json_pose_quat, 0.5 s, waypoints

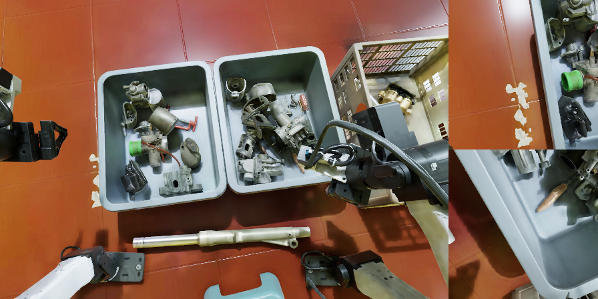R 210 -236 195, 12 13 -98, 94 -32 7, 56. L 267 352 296, 48 -1 -88, -1 -100 1, 91. Camera 102 -10 784, 27 2 -96, 2 -100 -1
{"right": {"position": [0.210, -0.236, 0.195], "rotation": [0.019, -0.808, -0.582, -0.087], "gripper": 0.056}, "left": {"position": [0.267, 0.352, 0.296], "rotation": [0.004, 0.969, -0.003, 0.249], "gripper": 0.091}}

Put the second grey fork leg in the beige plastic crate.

{"right": {"position": [0.105, -0.069, 0.134], "rotation": [0.031, -0.713, -0.699, -0.037]}, "left": {"rotation": [0.004, 0.969, -0.004, 0.249]}}
